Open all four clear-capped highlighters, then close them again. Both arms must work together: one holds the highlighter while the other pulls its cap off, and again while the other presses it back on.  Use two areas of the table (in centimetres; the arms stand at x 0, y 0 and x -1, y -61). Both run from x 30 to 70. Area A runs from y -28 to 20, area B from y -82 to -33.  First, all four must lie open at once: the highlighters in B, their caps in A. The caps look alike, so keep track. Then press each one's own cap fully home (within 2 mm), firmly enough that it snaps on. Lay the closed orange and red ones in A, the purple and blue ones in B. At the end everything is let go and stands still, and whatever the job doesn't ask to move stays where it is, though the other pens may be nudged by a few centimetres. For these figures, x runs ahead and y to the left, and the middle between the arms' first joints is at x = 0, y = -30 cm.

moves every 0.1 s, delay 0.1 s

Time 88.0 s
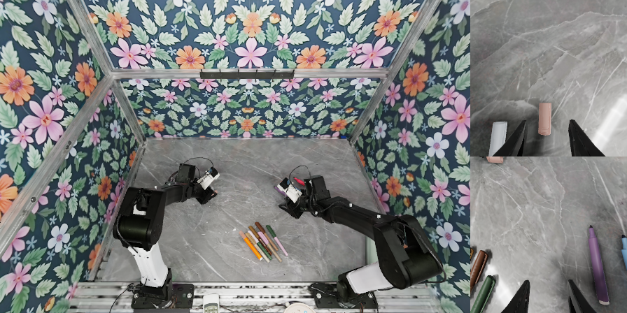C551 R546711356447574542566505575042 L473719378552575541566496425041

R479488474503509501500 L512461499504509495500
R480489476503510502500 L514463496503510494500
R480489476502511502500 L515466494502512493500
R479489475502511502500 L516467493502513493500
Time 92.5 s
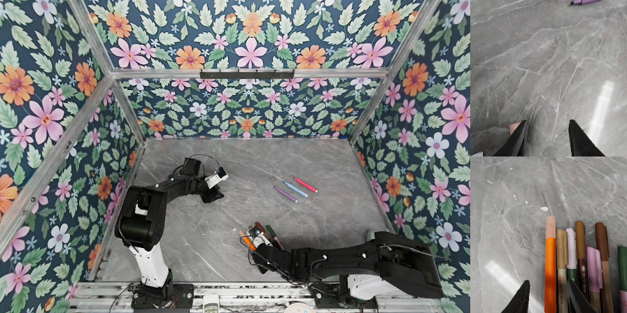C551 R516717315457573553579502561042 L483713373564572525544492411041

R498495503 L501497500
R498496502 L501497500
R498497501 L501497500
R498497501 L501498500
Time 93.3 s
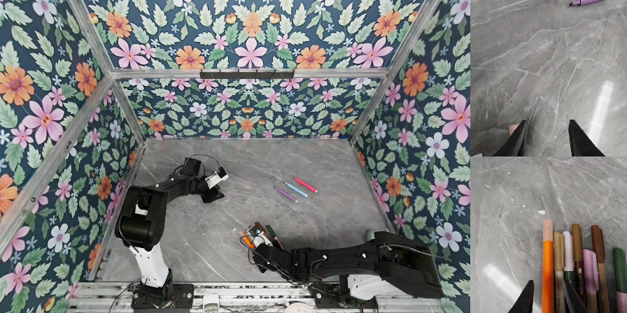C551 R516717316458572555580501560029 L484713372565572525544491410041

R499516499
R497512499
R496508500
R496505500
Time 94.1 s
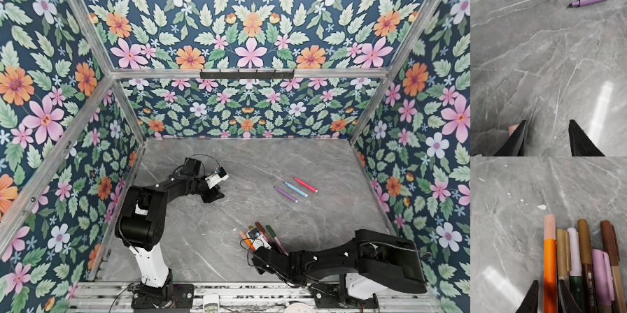C551 R515723317456570556580502560024 L484713372565572525544491410041

R503509497500499497500
R502505498
R501502498
R501502499
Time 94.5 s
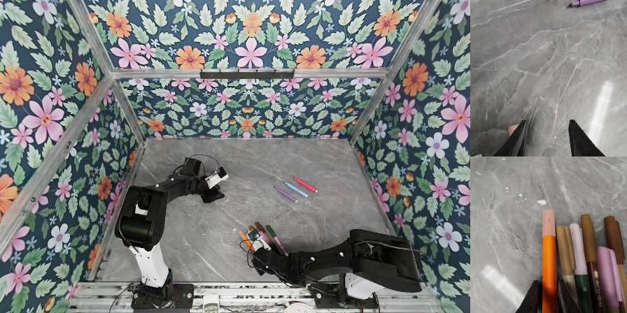C551 R516725316457571555580501560024 L484713372565572525544491410041

R501502499
hold
hold
R501502499
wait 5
R500500500500500500477 L500500500500500500515
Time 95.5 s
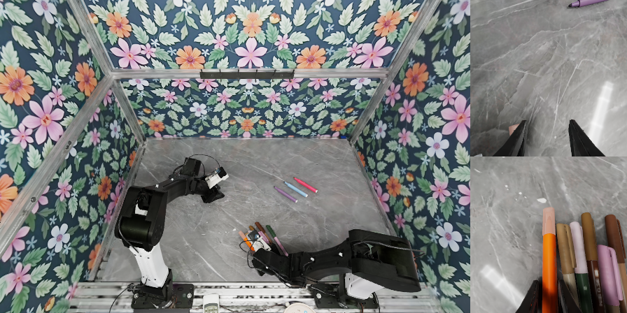C551 R516725316457571555580501561024 L484713372565572525544492410041

R500500500500500500477 L500500500500500500515
R500500500500500500487 L499500500500500500508
R500500500500500500487
R500500500500500500487
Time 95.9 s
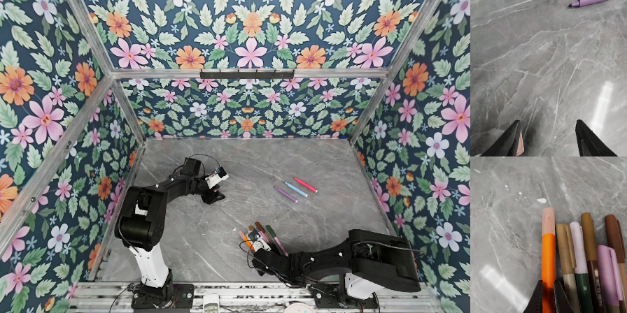C551 R516725316457571556580501561014 L484713372565572525544492410055

hold
R498485500501500502490
R496470501501500504490
R496469501501500504490
R496461503501499503490 L500500500
R498459505501498500490 L501499499
R504460515502492497490 L501498499499501499500
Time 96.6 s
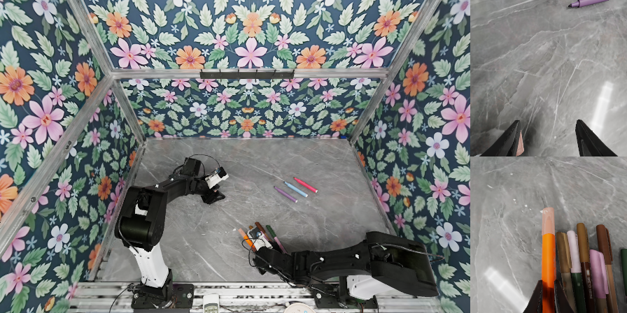C551 R516717316455569556579502561014 L484713372565572525543491410055

R507463523503485496490 L502497498499502499500
R511476530503479493490 L504496496498504499500
R508483527503473492490 L504495496498505499500
R502484526503468494490 L506491495498506498500
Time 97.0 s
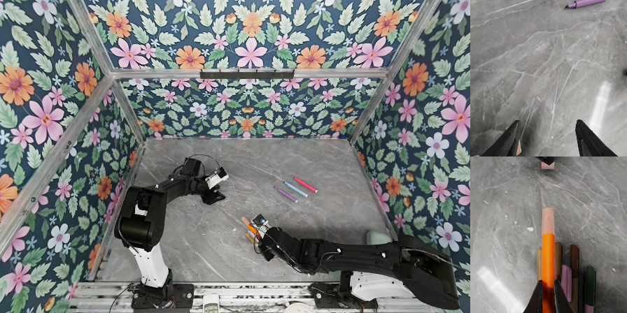C551 R521709326454569556575496566014 L484712371566571523542490410055

R497479525505466498490 L508488496498507497500
R494475526506464501490 L510486494497509497500
R493475525507464502490 L512485492496511497500
R493476525507463502490 L514484488494513496500
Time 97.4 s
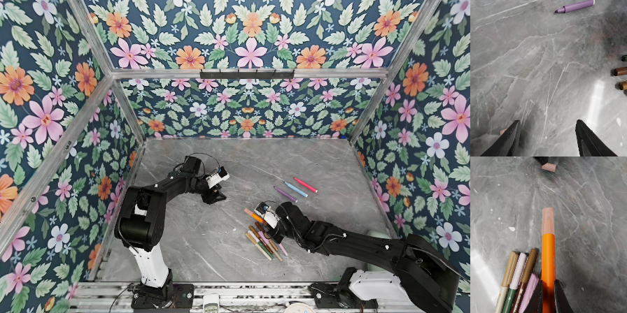C551 R526707338447571547558489581014 L486709370570570518536487408055

R494478524506463503490 L515486484492514496500
R494479523506463503490 L518488480490516496500
R495480522506463504490 L520492476488518497500
R493485518506465504490 L527499472486520498500
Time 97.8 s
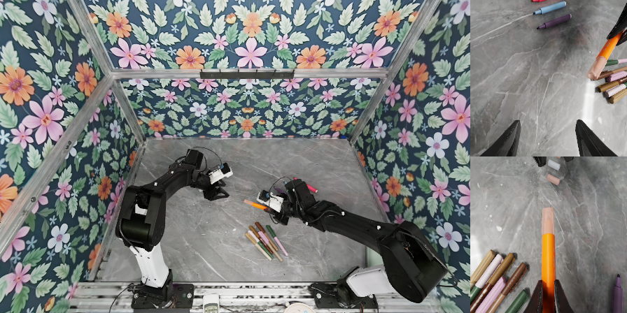C551 R528703350438570535534484593014 L490701367574567507523485404055

R493489514505467504490 L530505469486520499500
R492492504503474504490 L523509473487515500500
R489497496501481504490 L518516478490510502500
R488500491500487503490 L514519485493505503500
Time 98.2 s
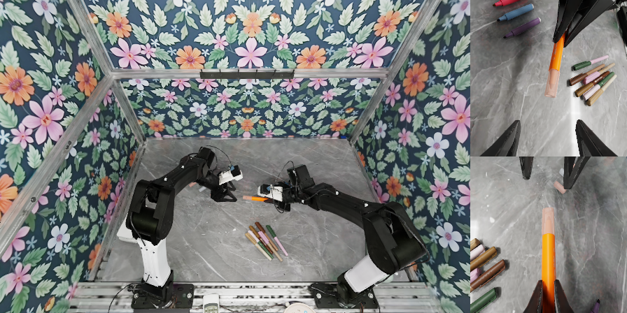C551 R528704358432569523511478597014 L499700360575566489506477403055

R487501492499490503490 L514520490495503503500
R487501494499492503490 L513522492495503504500
R487498496500493504490 L509525493494501504500
R489496498500495504490 L506526495494500505500
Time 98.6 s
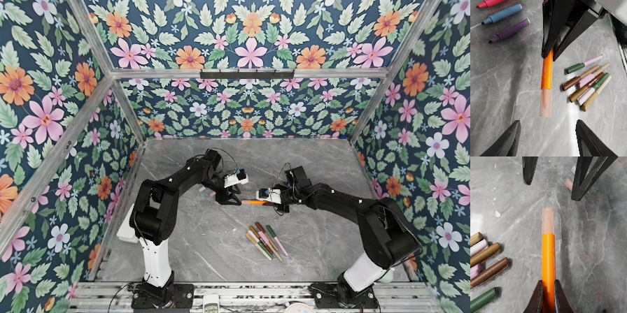C551 R527707357432571519503477597014 L504701358574565485501477403055

R489495499500496505490 L504525496495500505500
R490496498499497504490 L504524496496500505500
R490498497499497504490 L504524496496500506500
R491499496499497503490 L503525495495500506500
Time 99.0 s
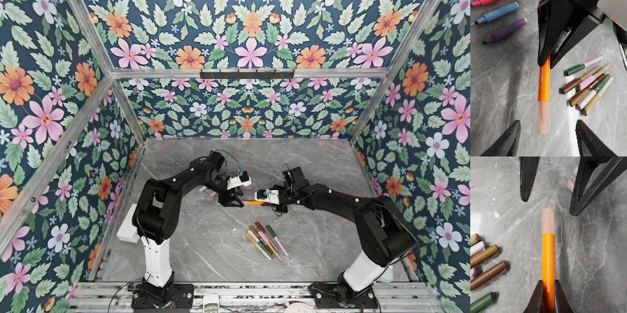C551 R525708357431570519502476597014 L506703357574565484500476403055

R493498497499498503490 L501524497495499506500
R495498496498498503490 L499522497495499506500
R497498496497498502490 L497520498496499506500
R497499495497498502490 L497519498496499505500
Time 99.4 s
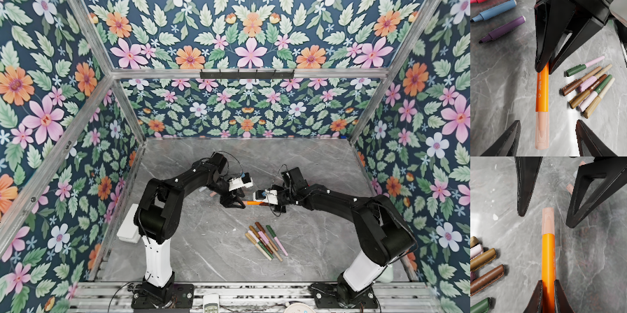C551 R524708357430569519501474597014 L508705356573566484500476403055

R497499495497498502490 L497519497496499505500
R497498495497499502490 L497519497495499505500
R497498495497499502490 L497518497495499505500
R497497495497498503490 L497517498495499505500
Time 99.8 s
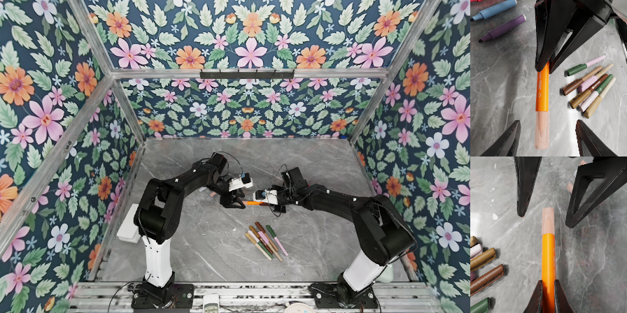C551 R524709357431570519501474597014 L508705356573566484500476403055

R497497495497498503490 L498517497496500505500
R497497495497498503490 L497517498496500505500
R497497495497498503490 L497517498496500505500
R497497495497498503490 L497517498496499505500
R497497495497498503490 L497517498496499505500
R497497495497498503490 L497517498495500505500
R498497495497499503490 L497517497495500505500
R498498496497499502490 L497517497495500505500
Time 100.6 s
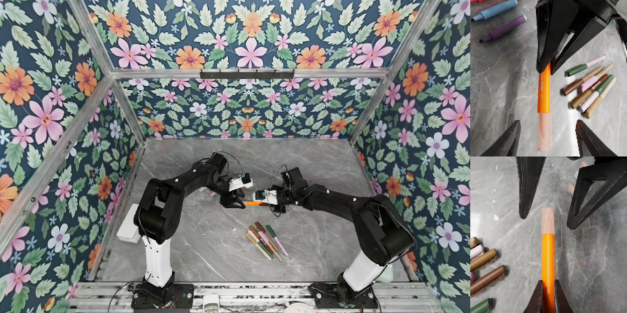C551 R523708357430569518500475597014 L508705356573566484500476403056

R499499497 L497516497495500505500
L497516497495500505500
L497516497495500505500
L497516497496500505500
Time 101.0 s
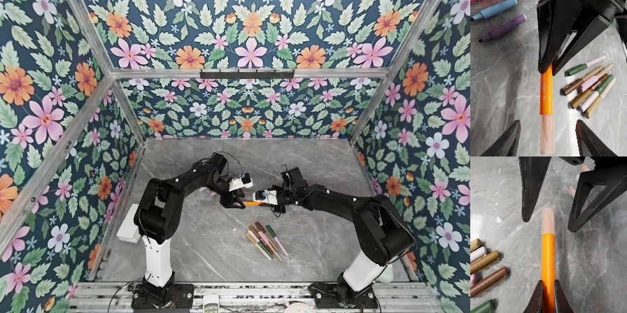C551 R523708356429568517500475597014 L508706356573566484500476403056

L497516497496499505500
L498514498496500505500
L498511498497500504500
R500499502 L498510498497500504500
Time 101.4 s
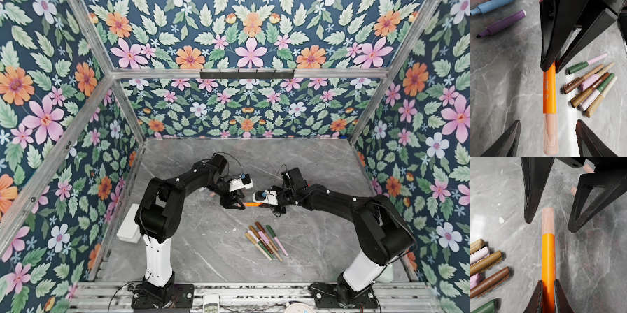C551 R523708356429569516500477597014 L507707356572567483501475403056

R500498502 L498509499497500503500
R500498502 L499509499497500503500
R499498502 L499509499497500503500
R499498502 L499509499498500503500
R499498502 L499508499498500503500
R499498502 L499508499498500503500
R500498501 L498510497498499503482
R500499501 L498512496498499503482
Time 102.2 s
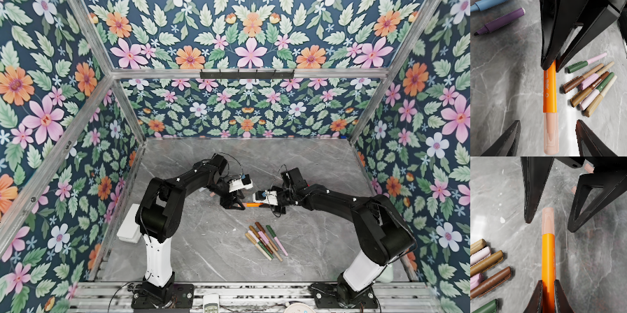C551 R523709355429569515500478598014 L507708356572567483501474403052

L498512496498499503490
L498510497498500503500
L499508498
L499507499
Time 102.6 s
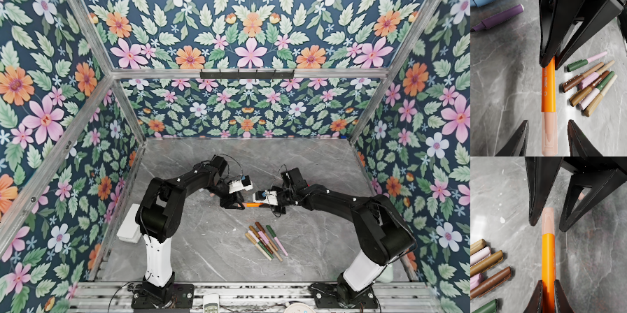C551 R523709355429569515500478597014 L507709355572567482501473404039

L499507499
L498507499
L498507499
L499507499
L499507499
L499507499
L498507499
L499507499
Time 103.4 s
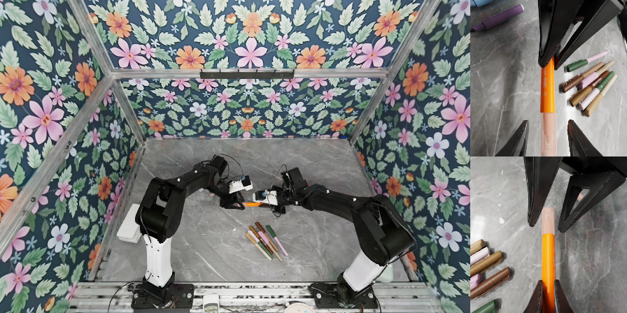C551 R523708356429568516500477597014 L507709355572567482501473404039

L499507499
L499506499
L499506499
L499506499
L499506499
L499506499
L499506499
L499505499
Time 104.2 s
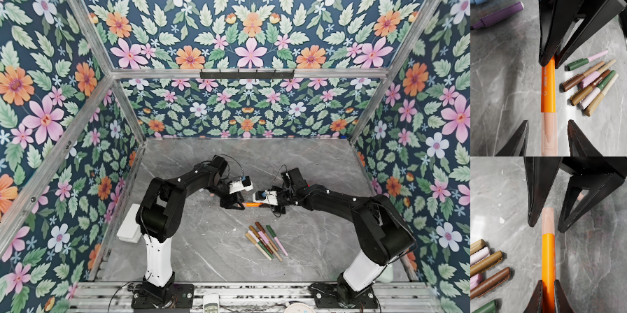C551 R523709356429568516500477597014 L507710355571568482501473404039

hold
hold
hold
L500500500500499500462
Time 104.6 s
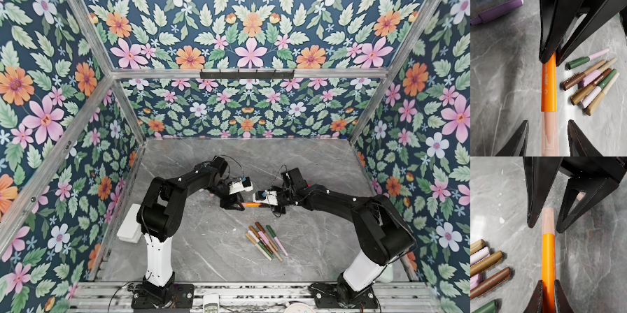C551 R523709356429568516500477597014 L507711355570569482502473404039

L500500500500500500462
L500500500500500500484
L499500500500500500487
L500500500500500500487
